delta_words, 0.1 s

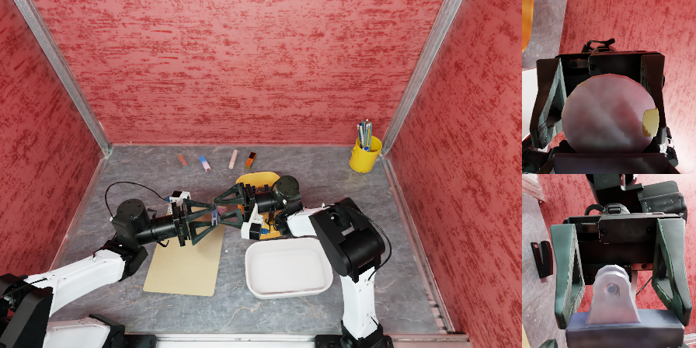R -105 669 422, -97 -5 -23, -1 -97 24, 65. L -125 658 395, 95 5 31, -1 -98 20, 58. Camera 888, 0 77 63, 100 0 0

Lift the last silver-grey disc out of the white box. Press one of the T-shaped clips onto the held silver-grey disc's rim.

R right 9 away 9 tipnear 1 cw 2 open 1 L right 2 near 7 tipnear 1 cw 2 close 41
